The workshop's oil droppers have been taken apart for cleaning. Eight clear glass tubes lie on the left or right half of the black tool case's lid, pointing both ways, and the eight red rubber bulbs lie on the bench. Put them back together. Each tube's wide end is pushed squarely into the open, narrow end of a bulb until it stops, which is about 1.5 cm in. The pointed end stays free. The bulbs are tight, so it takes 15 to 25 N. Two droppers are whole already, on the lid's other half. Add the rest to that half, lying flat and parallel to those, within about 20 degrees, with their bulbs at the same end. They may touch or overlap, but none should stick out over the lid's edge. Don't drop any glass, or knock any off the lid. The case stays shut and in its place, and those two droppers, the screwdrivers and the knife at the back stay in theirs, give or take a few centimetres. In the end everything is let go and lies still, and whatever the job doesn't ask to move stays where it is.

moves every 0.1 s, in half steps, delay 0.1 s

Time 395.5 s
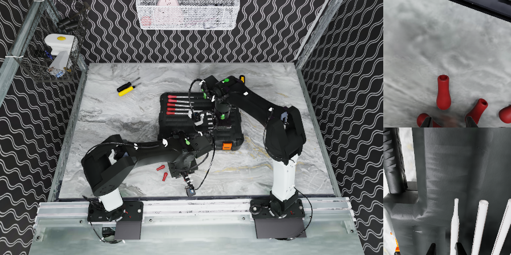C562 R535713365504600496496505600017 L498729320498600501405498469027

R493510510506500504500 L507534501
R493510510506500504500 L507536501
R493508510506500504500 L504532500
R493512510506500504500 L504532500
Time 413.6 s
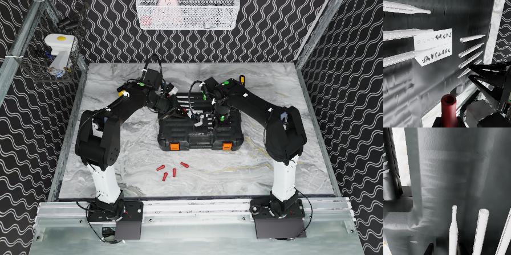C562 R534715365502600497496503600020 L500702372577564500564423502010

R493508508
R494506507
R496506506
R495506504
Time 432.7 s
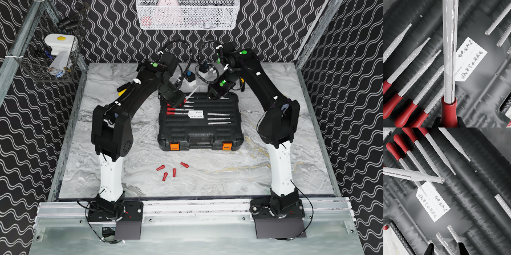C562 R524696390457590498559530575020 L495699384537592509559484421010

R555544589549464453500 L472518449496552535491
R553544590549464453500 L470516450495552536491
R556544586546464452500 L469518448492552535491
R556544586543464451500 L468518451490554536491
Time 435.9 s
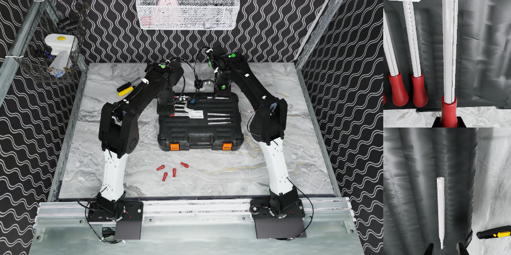C562 R538707404503598521505479598020 L481708377498600498499498400010

R497494499
hold
hold
hold
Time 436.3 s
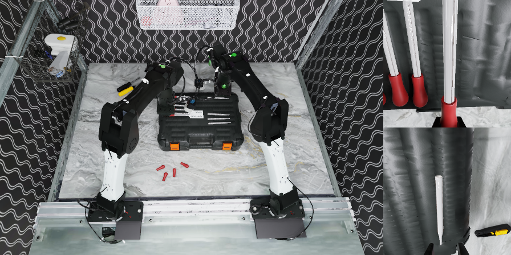C562 R537705404502598522505478597020 L481708377498600498499498400010

hold
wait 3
R501504502
R500506500
R500506500
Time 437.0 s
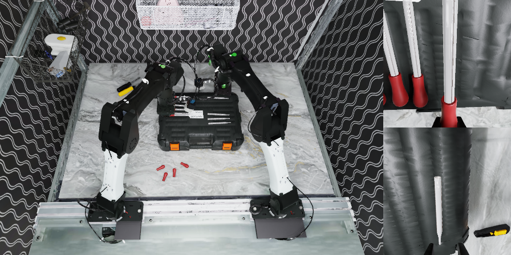C562 R537705405502597522505478597020 L481708377498600498499498400010

R500508500
R502508499
R500508500 L498508501
R502508499 L499518498
R499506498 L498524496
R500506500 L498528496
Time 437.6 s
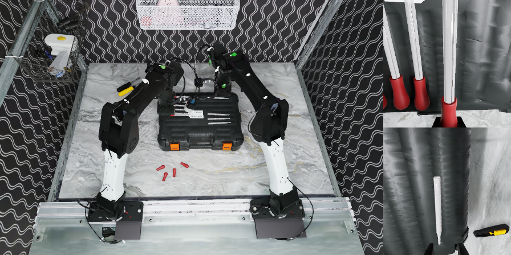C562 R537705405501597522505478597020 L481710377498600498499498400010

R499506498 L500522500
R502506499 L499518503
R500506500 L501510502
R500506500 L499508503
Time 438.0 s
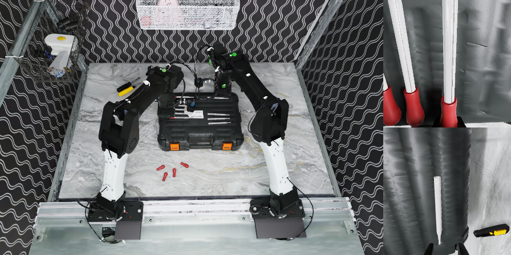C562 R537705405501597522505478597020 L481713377498600498499498400010

R500506500 L499510503
R500506500 L497512504
R500506500 L497512504
R500506500 L498512505
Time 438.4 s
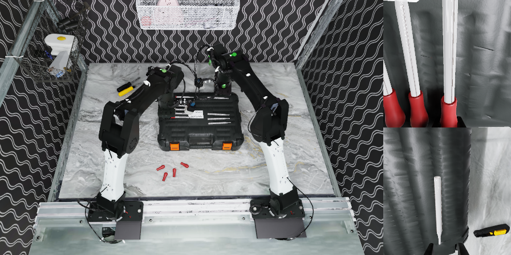C562 R537705405502598522505478597020 L481714378499600499498499400010

R500504500 L498510505
L499504507
L499498507
L499498507
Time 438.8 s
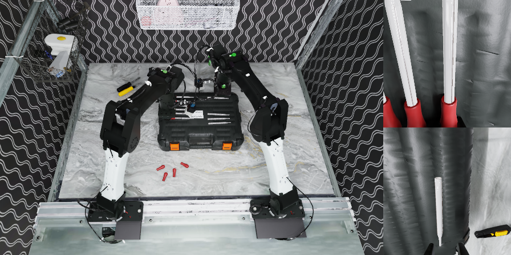C562 R537706405502598522505478597020 L481716378498600498498498400010

L499498507
L499498507
L498498505
L497498504
L497498504
L497498504
hold
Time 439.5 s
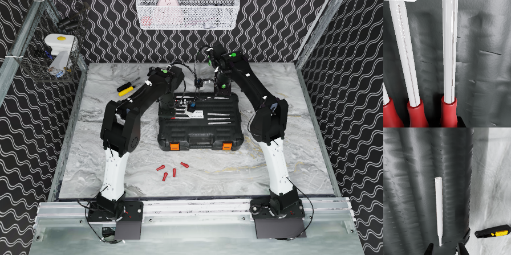C562 R537706405502598521505478598020 L481716378498600498498498400010

hold
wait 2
L502498499500500500514
L502498499500500500508
L501500497500500500505
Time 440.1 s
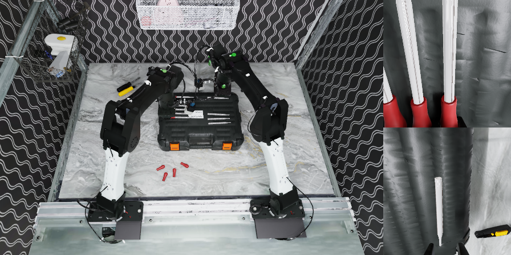C562 R537706405502598522505478597020 L481716379499600499498498400016

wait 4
L501498497
L499494498
L497480495
L497464493
L501440478500502500500
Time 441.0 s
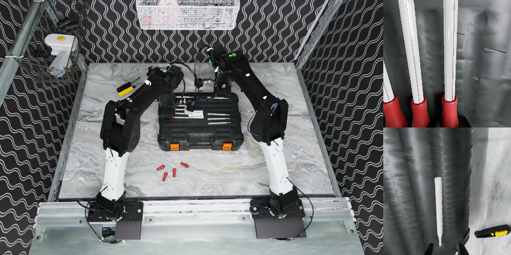C562 R537706405502598522505478597020 L481715379498600498498498400018

L505420463500506500500
L502428462
L516436444502510499511
L524452429502514499511
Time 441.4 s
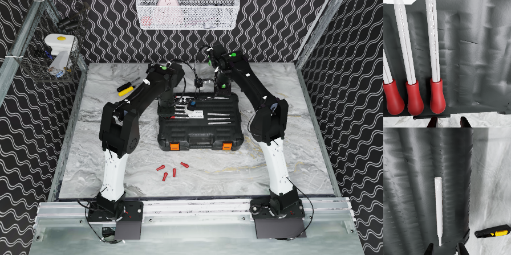C562 R537706405502598522505478597020 L482709376498600498497498400020

L530466413500516500506
L534478407500518500500
L534484413502518499500
L534490418504516498500
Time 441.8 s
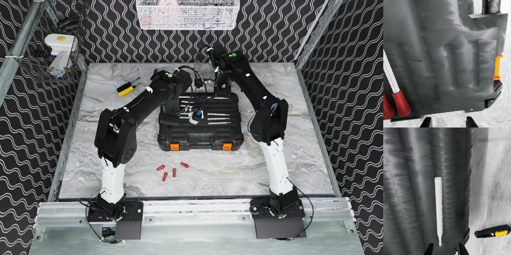C562 R537706405502598522505478597020 L487706364497600497487497401028

L537490423505516497500
L537492423505516497500
L536492426507518497500
L534500427506518495500
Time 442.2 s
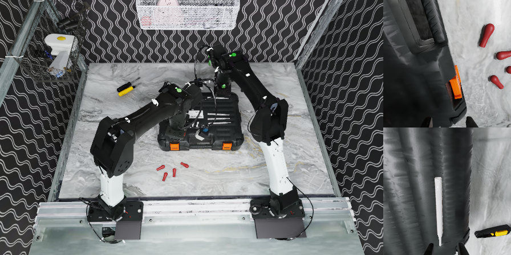C562 R537706405502598522505478597020 L494706349496600496474496404028

L534508427505516496500
L532512432505514496500
L529528444505514496500
L523536459506510495500
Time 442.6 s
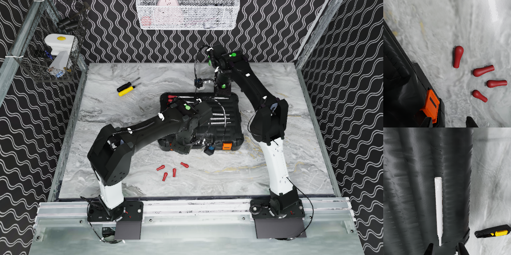C562 R537706405502598522505478597020 L499710336496600497462495407028

L518538472506508495500
L516520486506504493500
L514516498507504492500
L510516502506502493500
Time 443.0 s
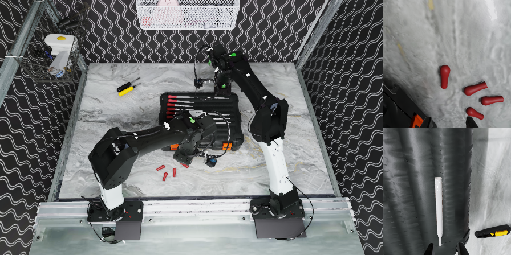C562 R537706405502598522505478597020 L501716331495600497457495410028

L504522498505502496500
L504518498
L504516498504504498500
L502516499
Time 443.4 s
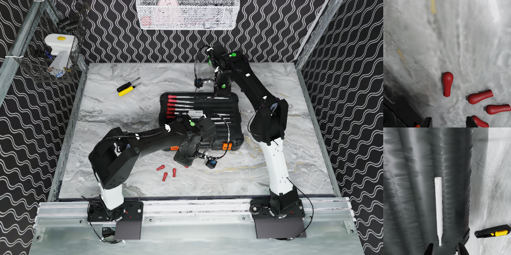C562 R537706405502598522505478597020 L502719331497600498457497410028

L499518498
L499522498502504499500
L499520498
L499516498
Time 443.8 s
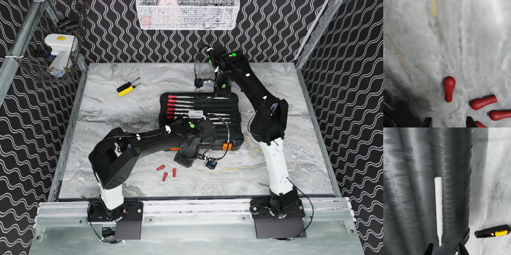C562 R537706405502598522505478597020 L502722331498600499456499410028

L499510498
L496508497
L496508495
L496508495
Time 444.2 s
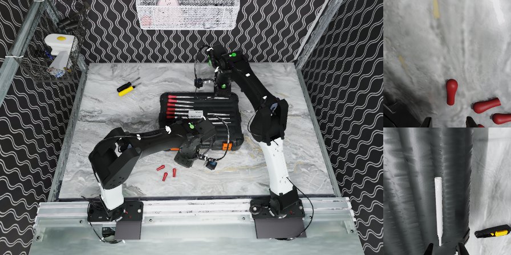C562 R537706405502598522505478597020 L503722331499600500455500410028

L496506495
L497504499
hold
hold
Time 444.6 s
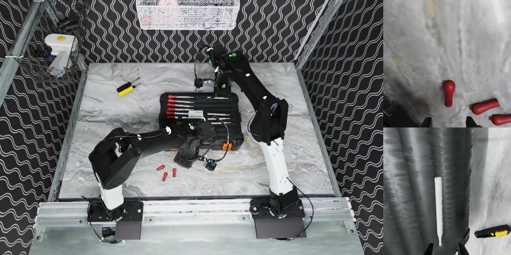C562 R537706405502598522505478597020 L502723331498600500455499411028

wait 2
R502506499 L497508499499502503500
R504510500497500499500 L497514499
R506520499495500498500 L497524499500506500500
R508526498492500497500 L500530500500506500500
R506530499495498498500 L503528501
R504532500 L506524504
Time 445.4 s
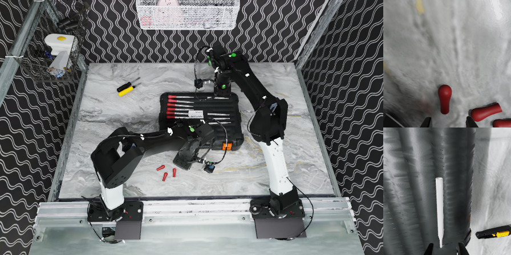C562 R537707405502598521505479598020 L501727330497600499453497412028

R504532498 L506522504
R501526502 L506522504
R498514505 L506516504
R498506505 L505514502
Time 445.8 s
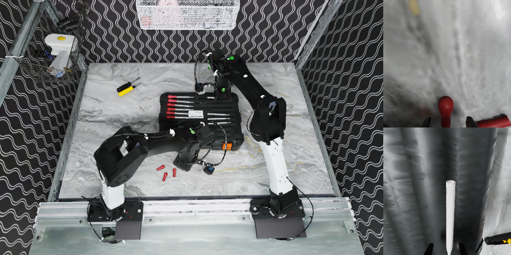C562 R538712403504599517505483598020 L501731330497600499452497412028

R498504505 L505512502
R499508503 L504516503
R501506502 L503518501
R499500503 L504512503
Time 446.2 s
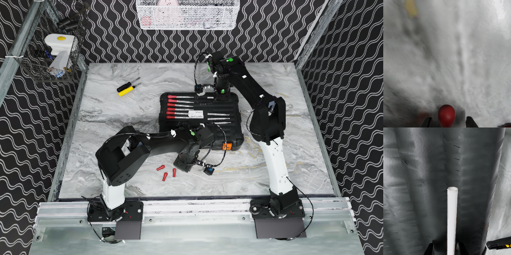C562 R538715404504599517505483598020 L501733330497600499452498412028

R499504503 L504512503
R499508503 L505512502
R499508503 L503510501
R499508503 L503506501
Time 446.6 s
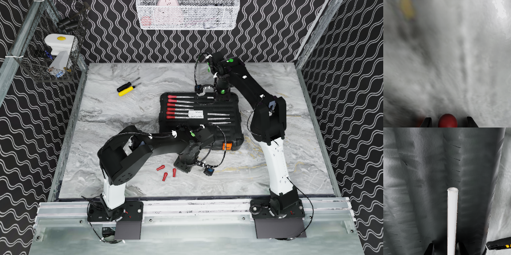C562 R538715404504598518505482598020 L502735330497600499452498412028

R499508503 L503506501
R499508503 L503506501
R499508503 L503506501
R499508503 L503506501
